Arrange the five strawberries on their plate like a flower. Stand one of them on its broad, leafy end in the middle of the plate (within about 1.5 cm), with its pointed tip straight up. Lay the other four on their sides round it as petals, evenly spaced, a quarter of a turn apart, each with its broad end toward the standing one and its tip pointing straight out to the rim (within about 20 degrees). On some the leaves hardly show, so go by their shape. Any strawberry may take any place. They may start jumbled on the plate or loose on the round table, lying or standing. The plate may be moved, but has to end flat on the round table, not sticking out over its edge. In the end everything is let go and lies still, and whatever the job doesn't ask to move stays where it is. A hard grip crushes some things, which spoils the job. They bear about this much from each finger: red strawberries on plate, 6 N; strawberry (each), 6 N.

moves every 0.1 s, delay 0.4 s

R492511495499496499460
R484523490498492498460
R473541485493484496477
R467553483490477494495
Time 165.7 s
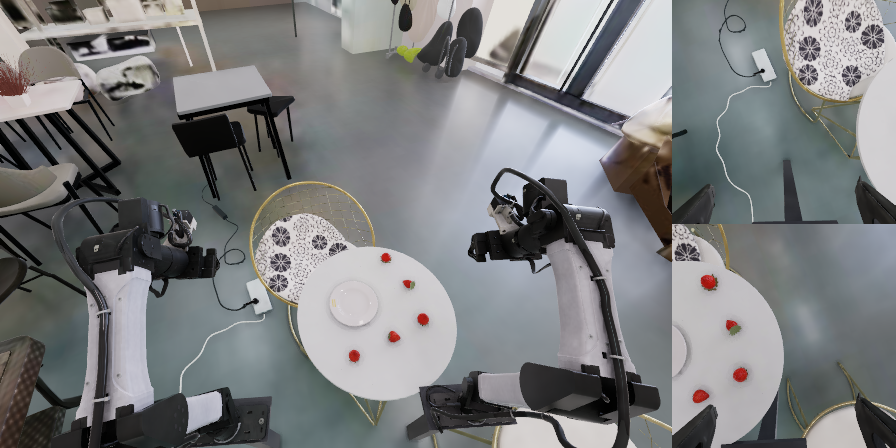C547 R595636350499589545600498505092 L419636339498587549600499505092

R465565484486471492500
R465572485483468490500
R467572484483465489500
R468572484483463489500
R474568486484463489500
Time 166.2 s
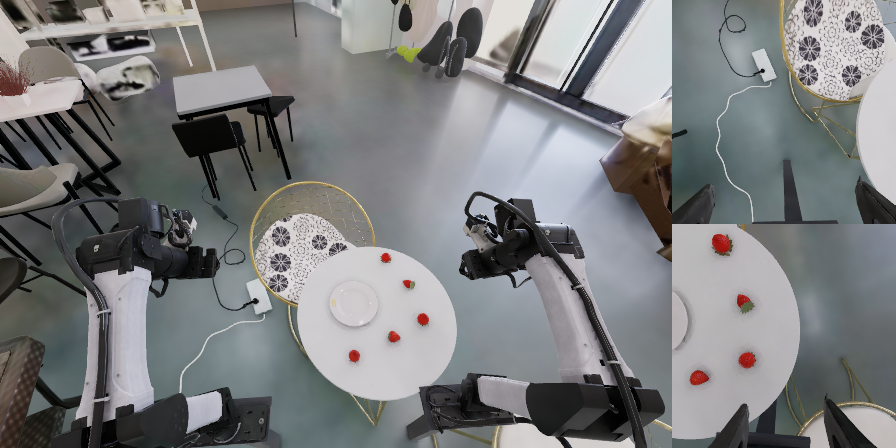C547 R586652345494594535597498522048 L419636339498587549600499505092

R478563487485463490500
R487550492489471492500
R494539494492478494500
R499526498497486496500
R500519499499491497500
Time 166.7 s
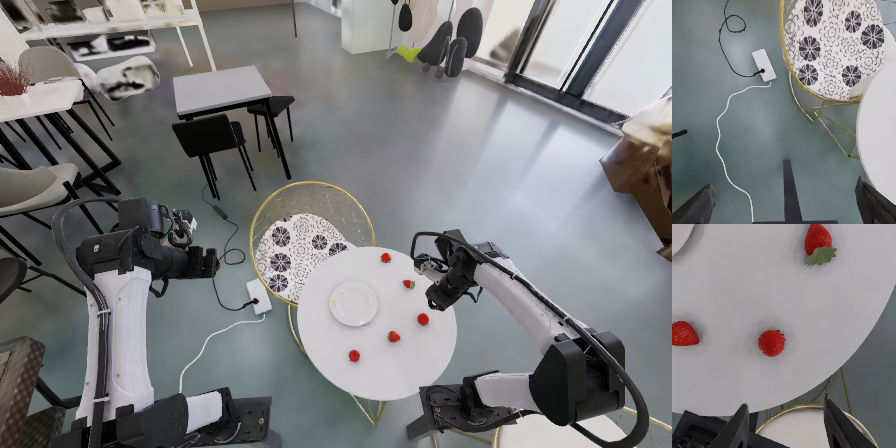C547 R571683339495600508577499564048 L419636339498587549600499505092

R501511499499494498500
R500506499499496499500
R500503500500497499500
R500502501
hold
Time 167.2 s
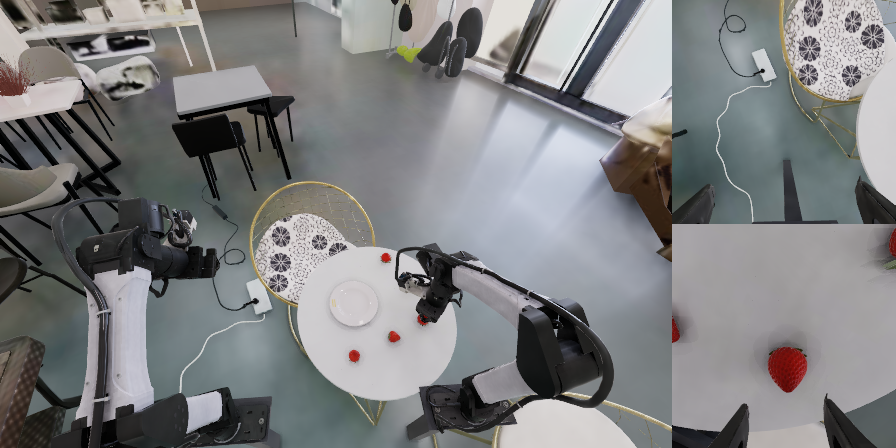C547 R569697337500600499562501578048 L419636339498587549600499505092

hold
hold
hold
hold
hold
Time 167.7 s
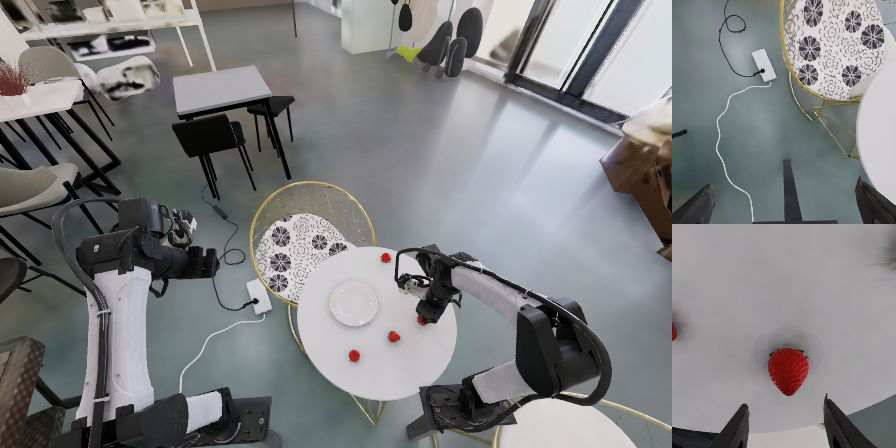C547 R569697337500600499561501579048 L419636339498587549600499505092

hold
R500512501
R499524503
R500529499
R501526496
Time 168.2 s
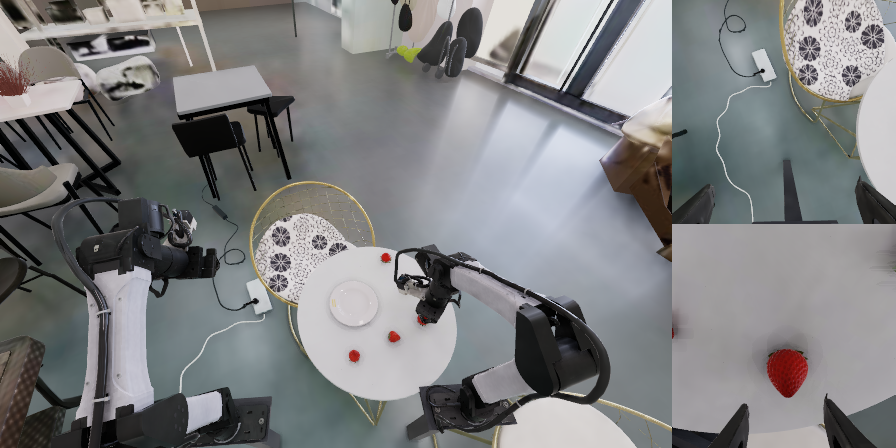C547 R569698338501600499560500580048 L419636339498587549600499505092

R501517496
R501512497
R501507498499500500481
R501504499499500500481
R499494504502500501491
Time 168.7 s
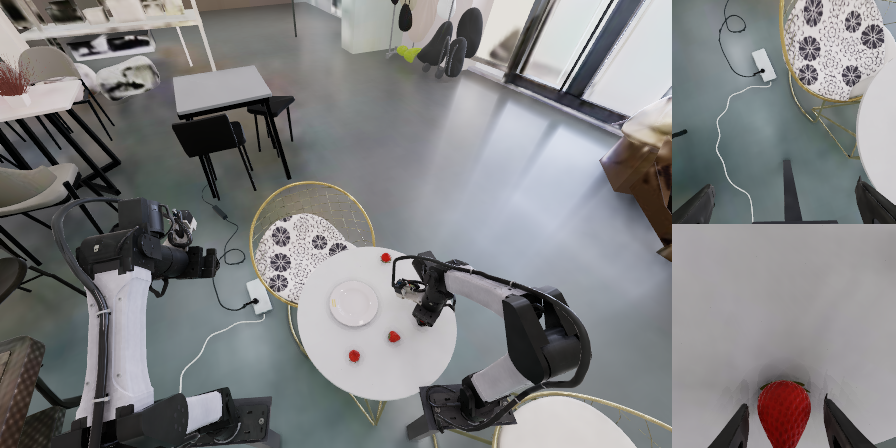C547 R568707339501600500560500580048 L419636339498587549600499505092

R498487508504500502500
R497472508504501502500
R497457509506501502500
R477451514504512504500
R457454517501524506500
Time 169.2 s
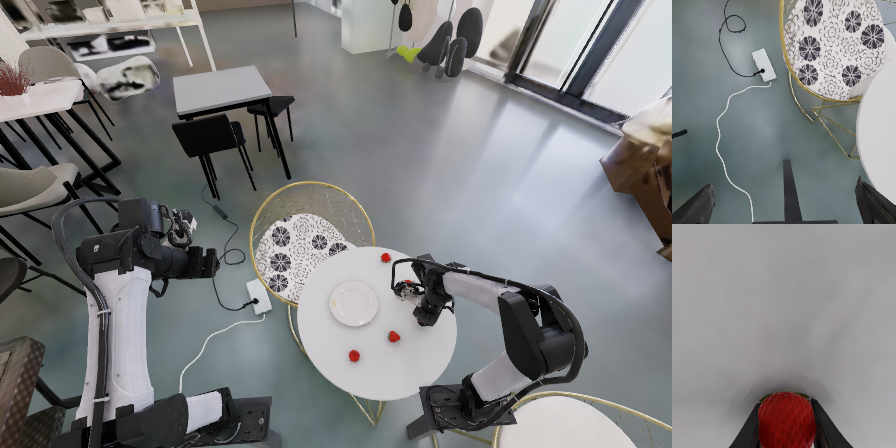C547 R569709338501600499559500580029 L419636339498587549600499505092

R437462520499536506500
R426469521497545506500
R419475522497549505500
R417478523497552504500
R418485522496553503500
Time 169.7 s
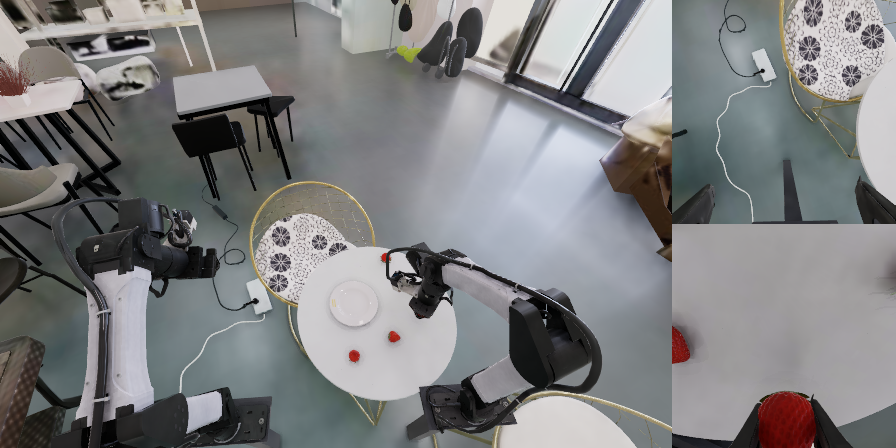C547 R562696340501600498565501576029 L419636339498587549600499505092

R419489521496554502500
R434499517496551501500
R446507514497547501500
R470516507496535501500
R485521501496523501500
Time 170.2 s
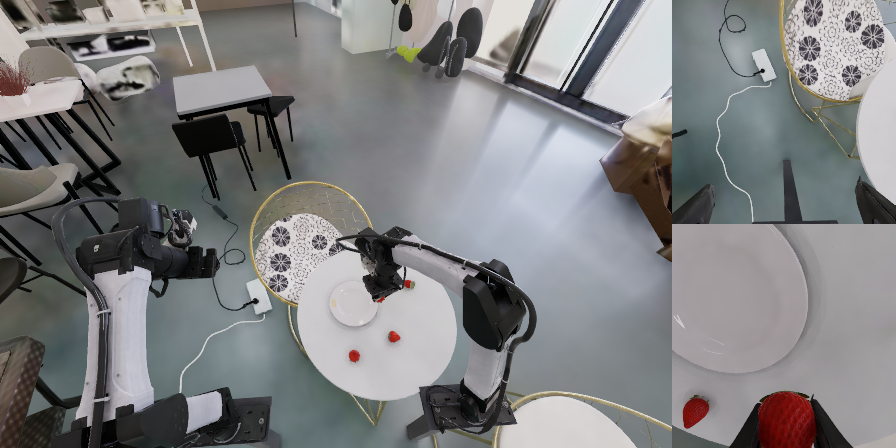C547 R530689348499600494594503535029 L419636339498587549600499505092

R497518503500514500500
R505516503501508497500
R506511501501506497500
R504506502501504498500
R504503502500503498500
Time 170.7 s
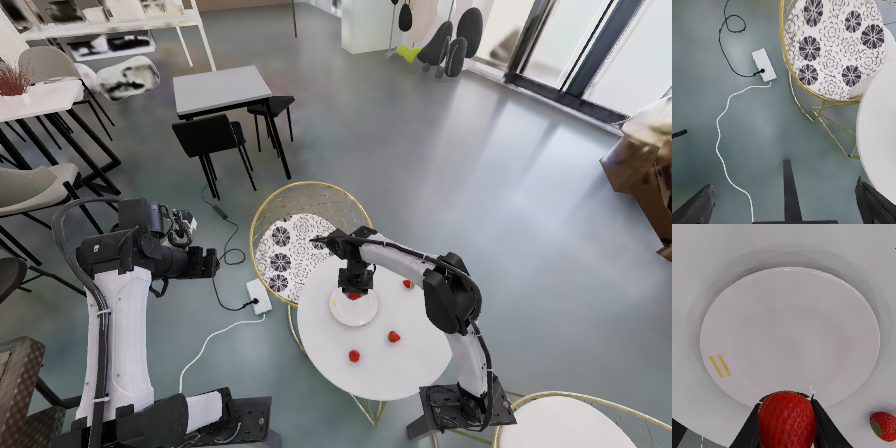C547 R513696351497600493600503494029 L419636339498587549600499505092

R503501502500503498500
R502501502500503499500
R502501503501503499500
R502500502
R502500501
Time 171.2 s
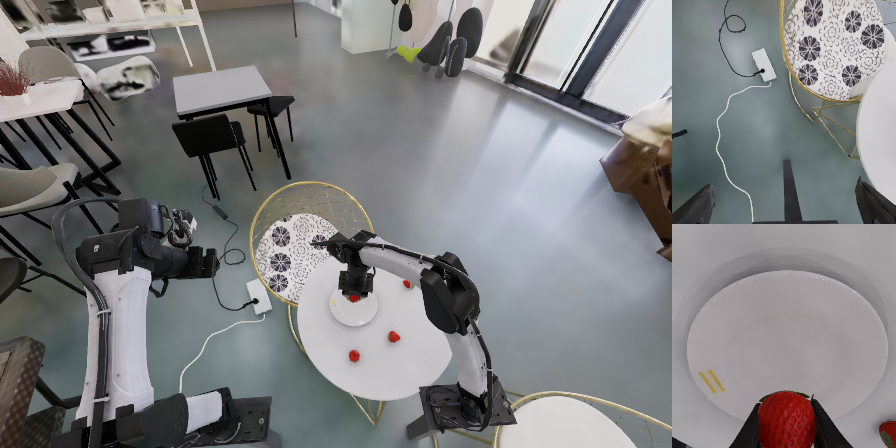C547 R514699351498600493600502491029 L419636339498587549600499505092

hold
hold
hold
R500510499
R499519498
